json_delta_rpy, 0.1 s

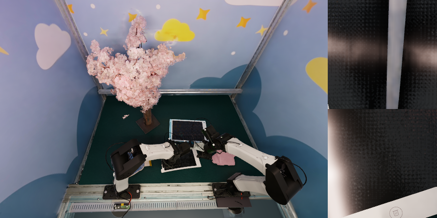R 190 -145 66, 8 35 -93, 97 -23 -1, 42. L 132 34 20, -1 2 -100, 12 -99 -2, 15. Camera -127 86 892, 63 -2 -78, -2 -100 1

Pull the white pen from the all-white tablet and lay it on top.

{"left": {"position": {"x": -0.9, "y": 12.3, "z": 8.3}, "rotation": {"roll": 0.0, "pitch": -0.9, "yaw": -0.5}, "grip": 0.17}}
